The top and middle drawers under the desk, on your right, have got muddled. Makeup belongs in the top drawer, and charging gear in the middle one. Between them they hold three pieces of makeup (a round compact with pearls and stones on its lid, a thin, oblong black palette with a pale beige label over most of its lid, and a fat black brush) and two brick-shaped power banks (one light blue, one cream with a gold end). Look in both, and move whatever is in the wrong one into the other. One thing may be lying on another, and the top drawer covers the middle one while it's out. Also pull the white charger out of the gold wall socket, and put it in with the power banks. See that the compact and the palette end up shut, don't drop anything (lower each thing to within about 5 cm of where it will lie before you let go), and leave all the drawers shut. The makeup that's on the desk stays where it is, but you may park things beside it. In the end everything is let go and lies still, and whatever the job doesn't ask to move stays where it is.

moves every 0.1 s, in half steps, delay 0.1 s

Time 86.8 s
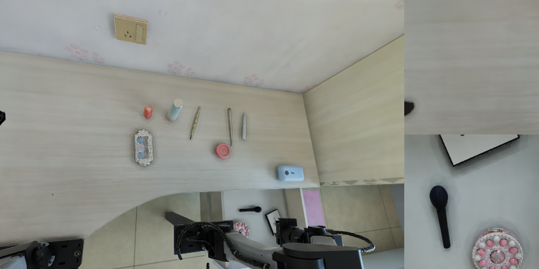C566 R636680214518598506495507400033 L435602282500588547600499502093

R492448375554480504500
R500472380562478500500
R500490386568476499500
R501516400572478497500
R502532406573480493500
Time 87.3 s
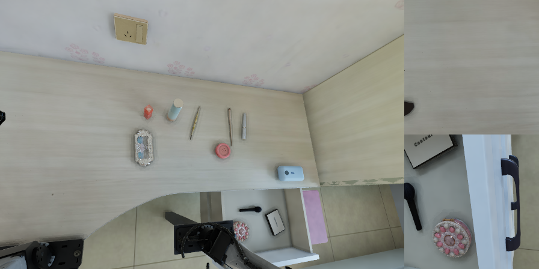C566 R638675179516593534492536407033 L435602282500588547600499502093

R495572454563482492500
R490600495553486494500
R488598553538488497500
R499586576524490496500
R509548577513494493500
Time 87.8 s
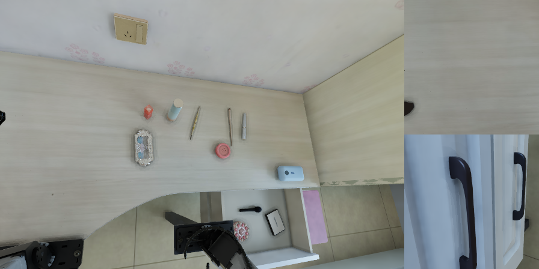C566 R636695169514578561497562422033 L435602282500588547600499502093

R513524571507496492500
R514508561505500492500
R515494551502504494500
R516482567504504494500
R514476589510502497500
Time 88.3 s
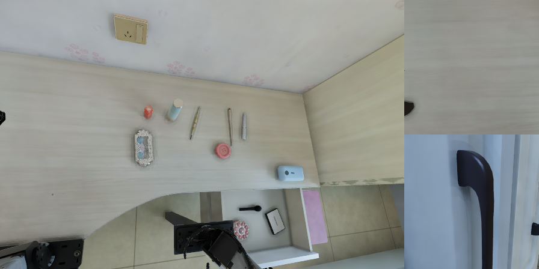C566 R635703179514577562501563422033 L435602282500588547600499502093

R512476623516502499500
R510476647522502499500
R509476661526504500500
R509476663528506500500
R511474661526508500500
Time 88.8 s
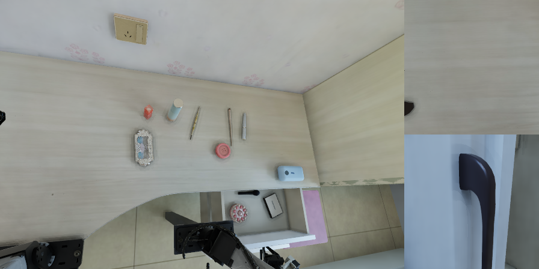C566 R635703200513577562503562422033 L435602282500588547600499502093

R512474655526510500500
R512474651524510500500
R514474649526510500500
R514474643526510500500
R517474635526510500500
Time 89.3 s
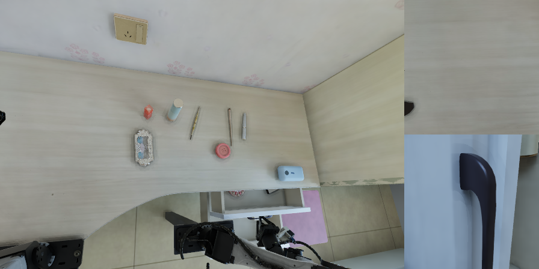C566 R634704228512574567502567426033 L435602282500588547600499502093

R517474605522508497500
R519472579518508497500
R520472559516508497500
R521472552514506495500
R518472553512502495500
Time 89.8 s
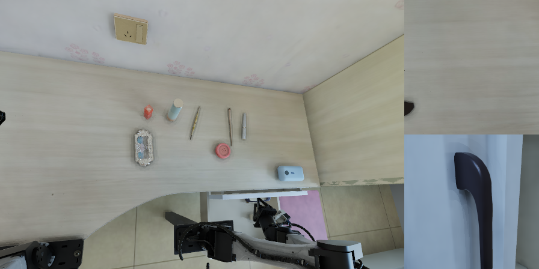C566 R633704243513570570498571429033 L435602282500588547600499502093

R518472555513500493500
R520472555511500493500
R520472555511500491500
R519472543511498491500
R520472531509498491500
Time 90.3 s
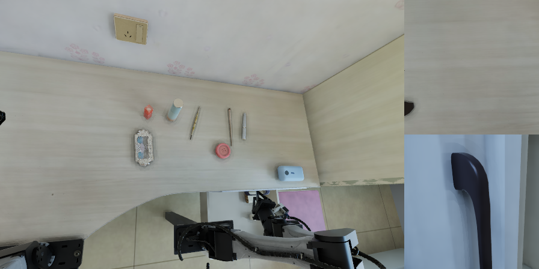C566 R633704250513570570496571430033 L435602282500588547600499502093

R520472523509498491500
R520472523509496489500
R520472523509496489500
R518472523509494489500
R518472523511494489500
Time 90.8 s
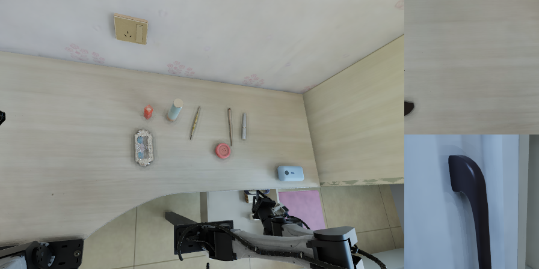C566 R633704251513570570494571430033 L435602282500588547600499502093

R518474523511494489500
R516474523511494491500
R516474523511494491500
R516474523511494491500
R516474523513494491500
R514474523513494491500
R516474523513494491500
R516474523513494491500
R515474521511494491500
R514474523513494491500
R514476523513494491500
R514476523513494491500
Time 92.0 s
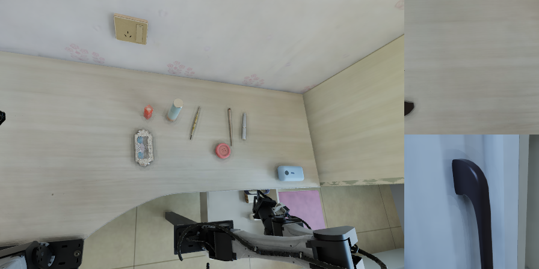C566 R633703251514571569495570429032 L435602282500588547600499502093

R514476523513494491500
R515476521513494491500
R514476523513494491500
R514476523513494491500
R514476523513494491500
R514476523513494491500
R515476491513494491540
R517476461513494491540
R516460435517492491538
R510456410515490493517
R492426417502494500509
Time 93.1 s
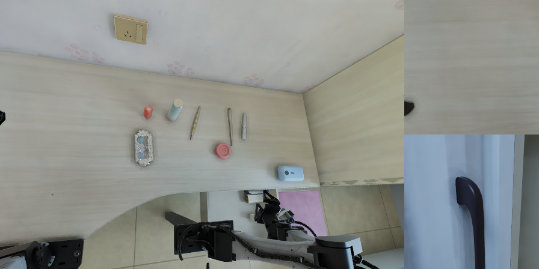C566 R638700245518567572500574432083 L435602282500588547600499502093

R473396448495494508500
R469370508481492513500
R481368539469494516500
R492390560448500521500
R500414560434508528500
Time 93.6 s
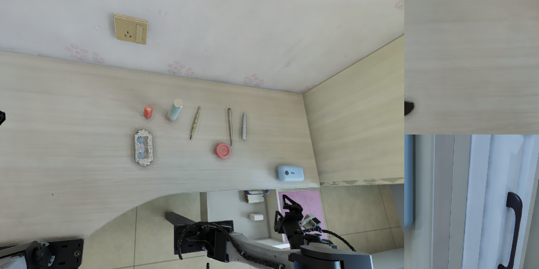C566 R642673243521568570512569429088 L435602282500588547600499502093

R506440553424518529500
R515454541416524526500
R518466529410528522500
R523476522406528520500
R520494507406528520500
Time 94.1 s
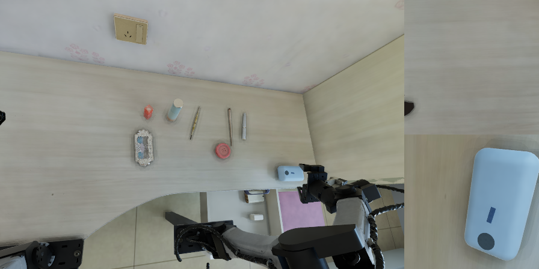C566 R649651268518588543514541410088 L435602282500588547600499502093

R515502493409526518500
R503516458427524517500
R494524433445522514500
R487530419459518513500
R497526426467514510500
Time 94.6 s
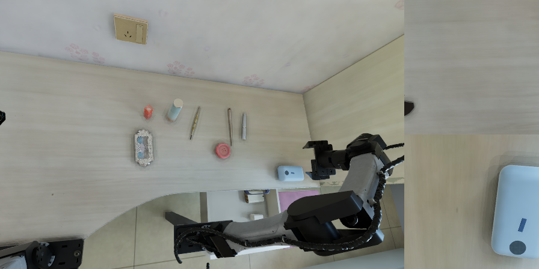C566 R651647279516598514508513401088 L435602282500588547600499502093

R506524438474512506500
R508522444476510504500
R509520453478508503500
R506514468484504501500
R505504484490502499500
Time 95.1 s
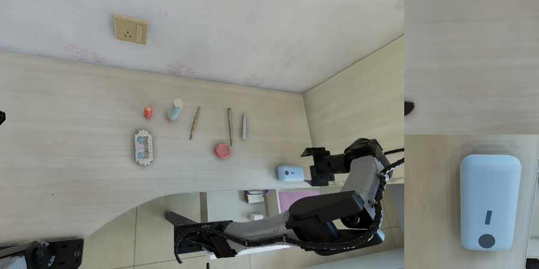C566 R651650272512599504503503400088 L435602282500588547600499502093

R504498494
R504496500
hold
hold
hold
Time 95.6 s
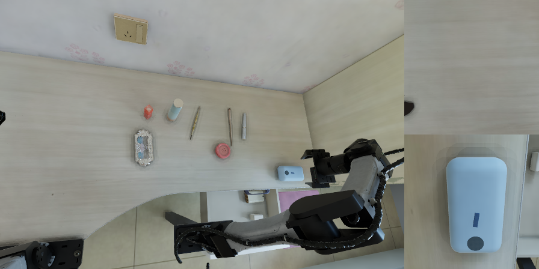C566 R651650270513599500502500400088 L435602282500588547600499502093

R504526502
R506552500
R510580499502502500500
R512600497
R514588499
R516568505
R517550509504500494500
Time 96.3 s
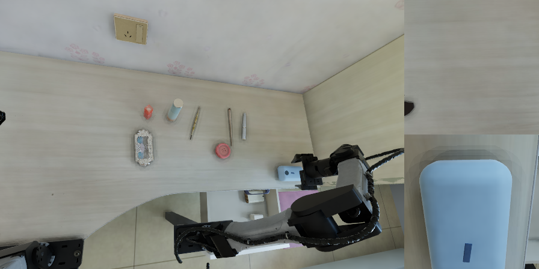C566 R652664268510599498501498400088 L435602282500588547600499502093

R515544509504500494500
R510548505
R504552500
R502540498
R502526498
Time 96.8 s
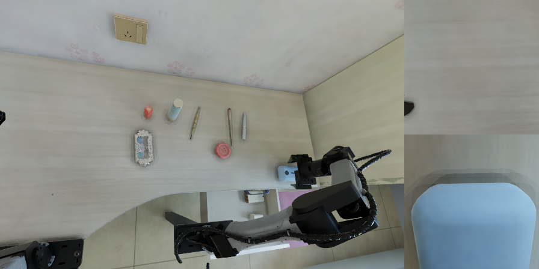C566 R654671270513599499500499400088 L435602282500588547600499502093

R500514500
R498510498
R496512498
R496510498
R498504500
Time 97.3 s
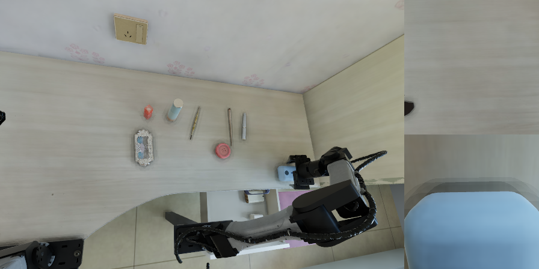C566 R654673269513599500500500400088 L435602282500588547600499502093

R498502500
hold
hold
hold
hold
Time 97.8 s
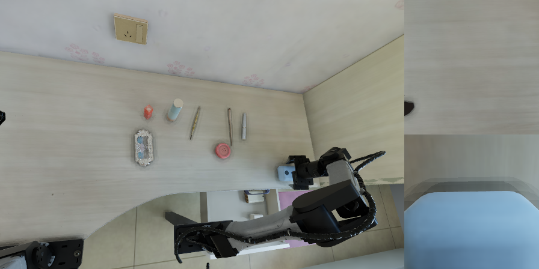C566 R654674269513599500500500400088 L435602282500588547600499502093

R500500500500500502460
R500500500500500502460
R500498500500500502468
R502498500500500500478
R502498500500500500478
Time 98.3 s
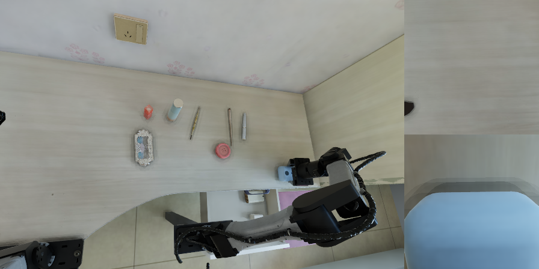C566 R654674269513599500500500400061 L435602282500588547600499502093

R502498500500500500478
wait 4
R498474502
R494448502
R488406499
R486368501
R468362470505500492490
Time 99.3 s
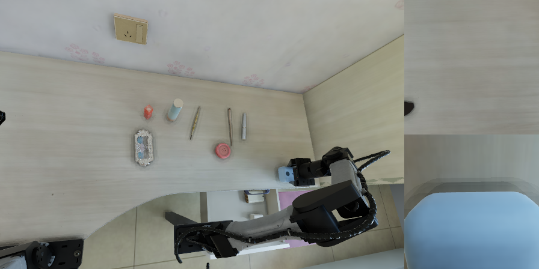C566 R653671269509600497500497400061 L435602282500588547600499502093

R444366436507498490490
R425420399507498490490
R418480376504498494490
R428544385
R446572404505494492490
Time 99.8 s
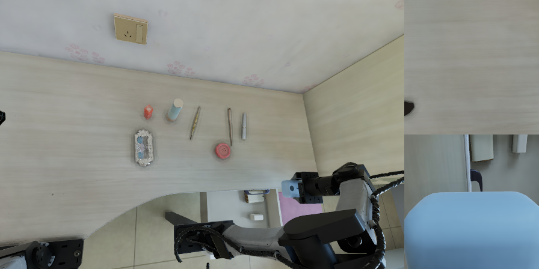C566 R640659251508600497498497400061 L435602282500588547600499502093

R469588430509492485490
R486590445511490479490
R501600458512490475490
R510608467510490473490
R518618473510490473490
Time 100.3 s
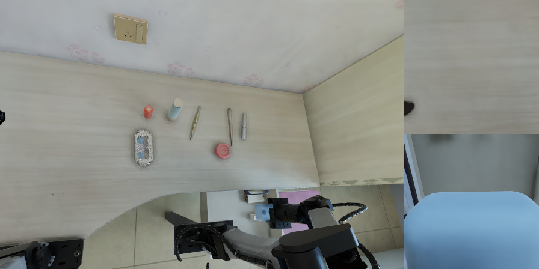C566 R625682232502600496498497400061 L435602282500588547600499502093

R520632475508492476490
R520636475508492476490
R524634476508492474490
R528630476508492472490
R530630476508492472490
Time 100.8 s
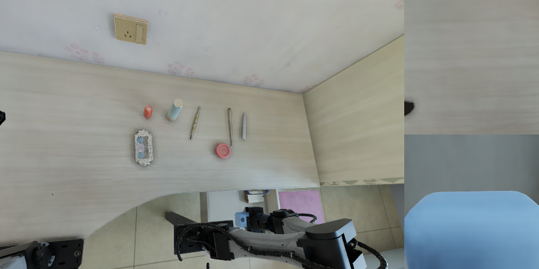C566 R619709223501600497499497400061 L435602282500588547600499502093

R532630474506492472490
R530628474506492472490
R539620483506492472490
R547612489504492472490
R548588501504492474490
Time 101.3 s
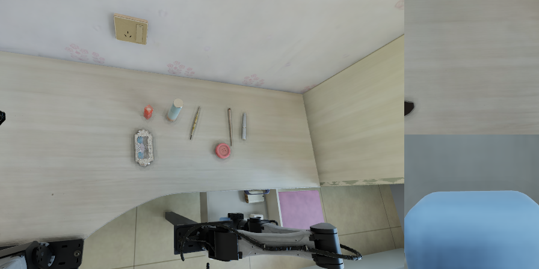C566 R614743215502600499499499400061 L435602282500588547600499502093

R544570507504494476490
R532544508503496482490
R522530507503496488490
R516510507503498490490
R514498507503498492490
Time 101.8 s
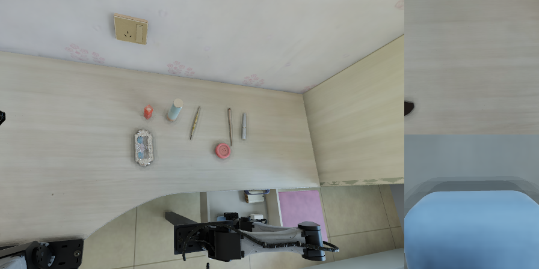C566 R619757215510600499501499400061 L435602282500588547600499502093

R510494507503498492490
R508494507502498494490
R506494506502498494490
R503492508
R502492506
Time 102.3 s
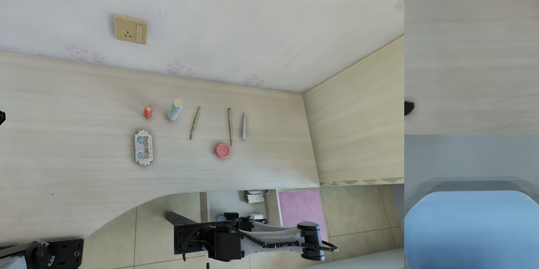C566 R620758215512599499501499400061 L435602282500588547600499502093

R498494506
R498496504
R502496502
R504496502
R504498500
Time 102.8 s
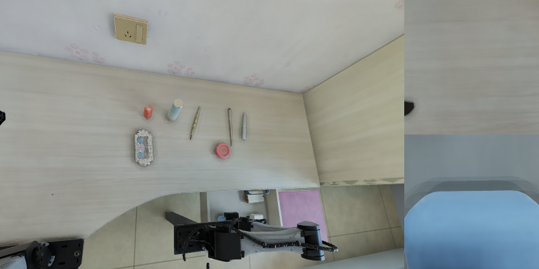C566 R620757215513599500501500400061 L435602282500588547600499502093

hold
R504498500
R504498500
R504498500
R504498500
R504498500
R504498500
R504498500500500500522
R504498500500500500522
R502498500500500500518
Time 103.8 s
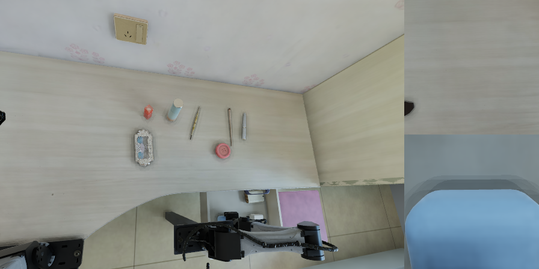C566 R620757215513599500501500400073 L435602282500588547600499502093

hold
R496502502
R494502502
R494476500
R496448500
R498420500
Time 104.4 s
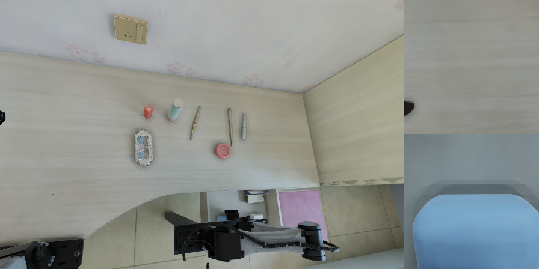C566 R620755215514599500502500400082 L435602282500588547600499502093

R502410498
R503392490506500502500
R497376480512500505500
R503368450522500505500
R507372426530500506500
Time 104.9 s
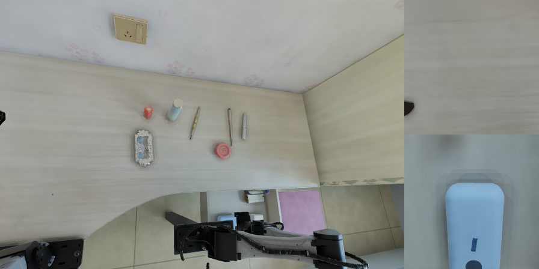C566 R624732214517598503501503400082 L435602282500588547600499502093

R507398402537496511500
R505418396545490513500
R507450392549484515500
R505468394551482513500
R505504402555482514500
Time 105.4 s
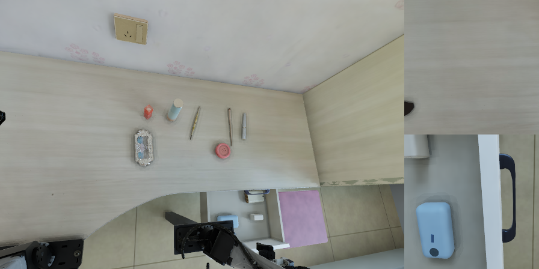C566 R635711184523596518496519402082 L435602282500588547600499502093

R496536412561484514500
R486586445569486515500
R482616475571488511500
R470638530568490509500
R461640568562492508500
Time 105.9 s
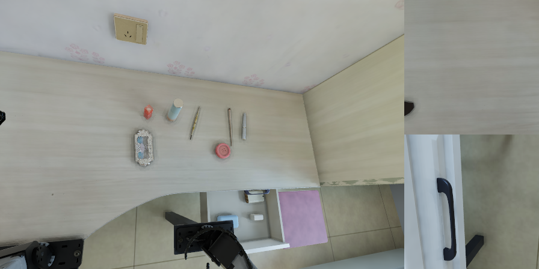C566 R642725159520588544500544410082 L435602282500588547600499502093

R463600598548496507500
R477566599534498504500
R488526587522500501500
R499514576514502499500
R495510572512504501500
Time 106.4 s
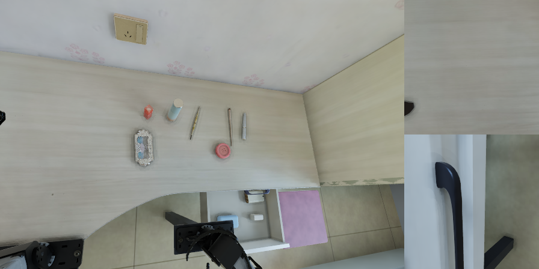C566 R637742173514577562502562422082 L435602282500588547600499502093

R500504562508506501500
R502496590512504501500
R502494622516502503500
R502496652522500505500
R501496668526502508500
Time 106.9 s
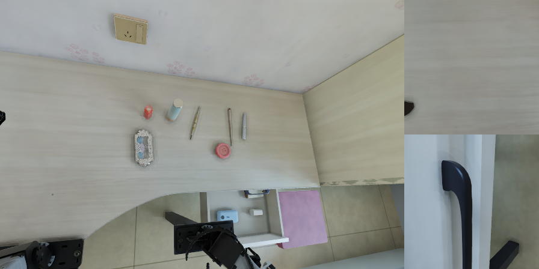C566 R637744184514579560504560420081 L435602282500588547600499502093

R498496674530504508500
R497494670530508508500
R497492660528508508500
R500492652524508508500
R500490648524508508500
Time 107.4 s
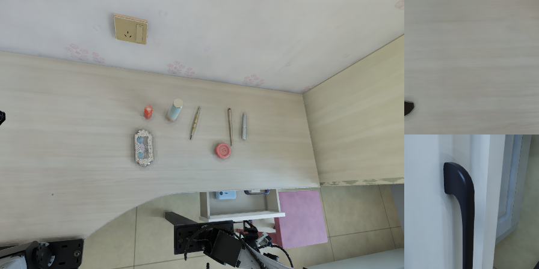C566 R636745214509574566505566425081 L435602282500588547600499502093

R502490646524508508500
R502490620522510505500
R504490596520510505500
R505490571518512505500
R506492555516512505500
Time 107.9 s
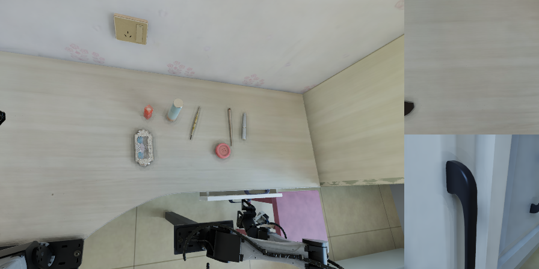C566 R635745237507571570504570429081 L435602282500588547600499502093

R505492550514508503500
R504492552514506501500
R504492554514504501500
R504492554514504501500
R503492542514504501500
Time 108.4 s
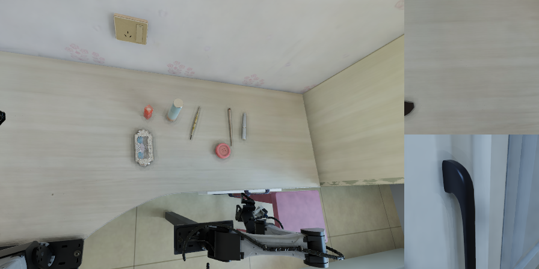C566 R634745244507571570501570429081 L435602282500588547600499502093

R504492528512504501500
R503494518512504501500
R503494518512500499500
R503494518512500499500
R503494518512500497500
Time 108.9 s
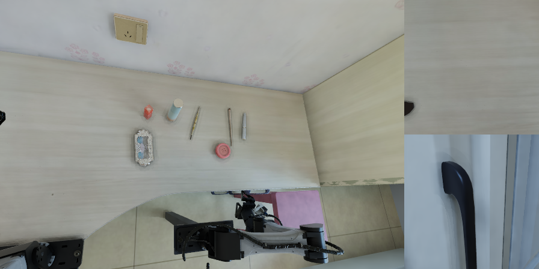C566 R634745247507571570499571429081 L435602282500588547600499502093

R503494518512500497500
R503494518512500497500
R503494518512500497500
R503494518512498499500
R503494518512498499500
R503494518512498497500
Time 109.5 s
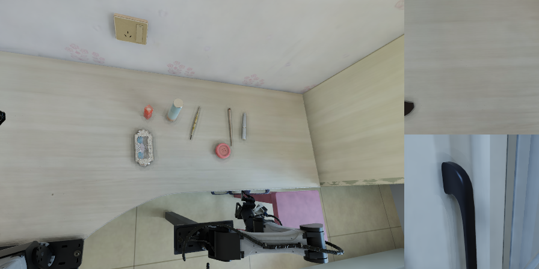C566 R634745247508571570498571429081 L435602282500588547600499502093

R503494518512498499500
R504494494512498499512
R504494470512498497512
R504490438512498499507
R494490411508498501500
R481476394506498506500
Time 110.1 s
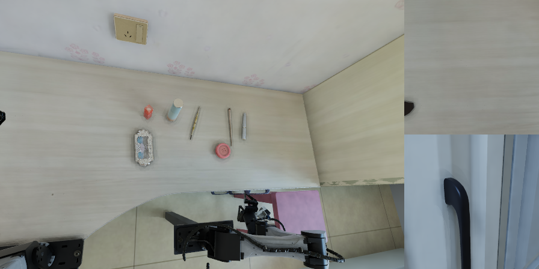C566 R638744241511568573501573432093 L435602282500588547600499502093

R475458398504494506500
R473442422504490506500
R482434441504490504500
R482454465502490504500
R479476485501492508500
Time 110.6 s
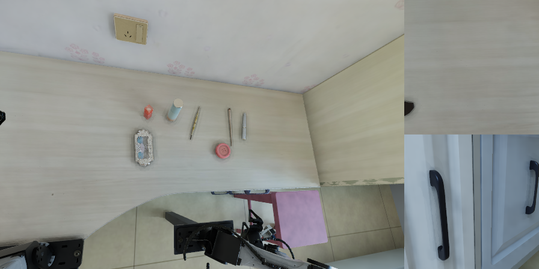C566 R639736223513566574500574433093 L435602282500588547600499502093

R476492496501494510500
R480496497499496508500
R486498495500498506500
R486498493498498506500
R490498493498498506500
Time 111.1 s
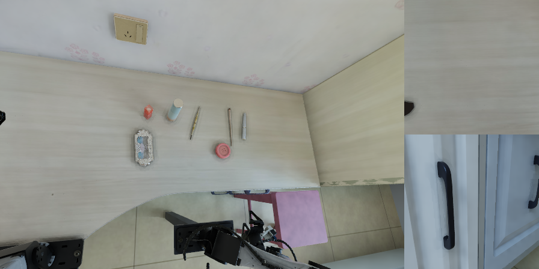C566 R637734223510566575501575434093 L435602282500588547600499502093

R494498496
R498498494
R502498494
R504498494
R506498496
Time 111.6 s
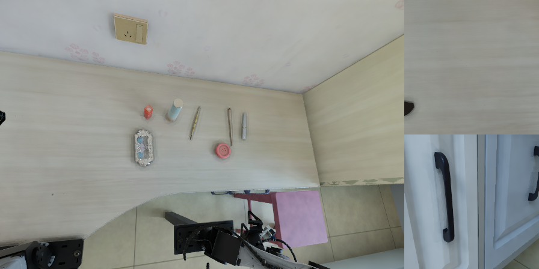C566 R635734223507566574500575433093 L435602282500588547600499502093

R504500500
hold
hold
hold
hold
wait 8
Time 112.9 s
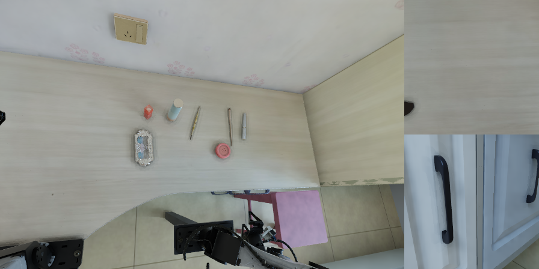C566 R636734222508567574501574433093 L435602282500588547600499502093

hold
hold
hold
hold
hold
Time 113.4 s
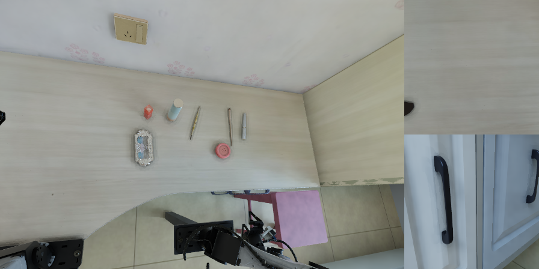C566 R636734222508567574501574433093 L435602282500588547600499502093

done
